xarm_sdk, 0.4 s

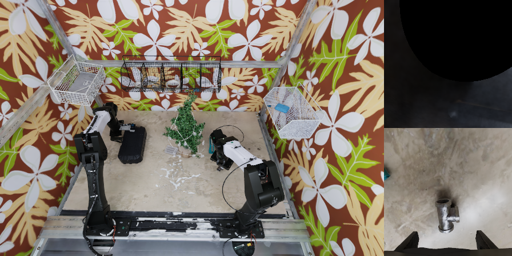R 300 -239 66, 17 -11 -98, -59 -81 -1, 63. L 512 381 36, 15 2 -99, -98 -15 -15, 90. Camera -141 -85 890, 64 1 -77, 1 -100 0
right.set_servo_cartesian([299.7, -238.9, 65.6, -179.6, -11.7, -36.1])
right.set_gripper_position(587)
left.set_servo_cartesian([511.6, 381.3, 35.8, -171.6, -0.3, -81.3])
left.set_gripper_position(845)

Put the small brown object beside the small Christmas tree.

right.set_servo_cartesian([297.2, -243.1, 35.5, -179.7, -11.8, -35.1])
right.set_gripper_position(582)
left.set_servo_cartesian([545.1, 378.4, 37.5, -164.6, 3.9, -95.0])
left.set_gripper_position(847)
